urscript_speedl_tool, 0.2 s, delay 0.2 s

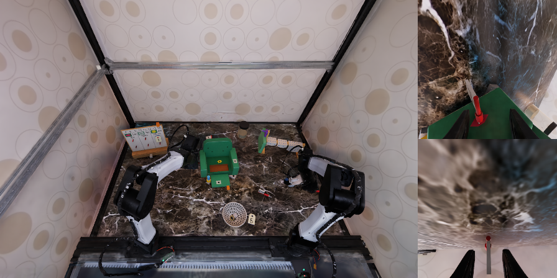R 533 857 385, 52 85 -13, 25 -1 97, 31. L -73 801 517, 14 87 48, 6 -49 87, 48. Camera 884, 0 77 64, 100 -1 0

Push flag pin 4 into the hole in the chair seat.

speedl(in_tool([0.000, 0.000, 0.000, 0.00, 0.00, 0.00]), a=5) # right
rq_move(255) # right
speedl(in_tool([0.000, 0.000, 0.000, 0.00, 0.00, 0.00]), a=5) # left
rq_move(126) # left
